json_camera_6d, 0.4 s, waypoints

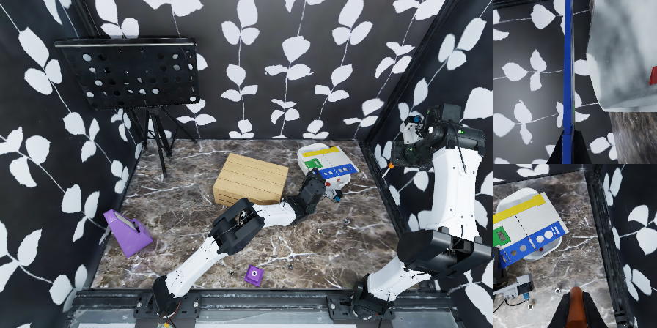R 471 -14 734, 8 16 98, 98 14 -11, 14. L 271 29 925, 34 -65 68, -19 66 73, 4. Camera 871, 1 -63 -78
{"right": {"position": [0.471, -0.014, 0.734], "rotation": [0.158, -0.977, 0.146, 0.984, 0.143, -0.108], "gripper": 0.014}, "left": {"position": [0.271, 0.029, 0.925], "rotation": [0.920, 0.378, -0.100, -0.193, 0.661, 0.725], "gripper": 0.004}}

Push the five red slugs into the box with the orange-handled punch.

{"right": {"position": [0.417, 0.052, 0.679], "rotation": [-0.092, -0.987, 0.134, 0.992, -0.079, 0.096], "gripper": 0.000}, "left": {"position": [0.247, -0.032, 0.830], "rotation": [0.933, 0.316, -0.175, -0.073, 0.639, 0.766], "gripper": 0.000}}
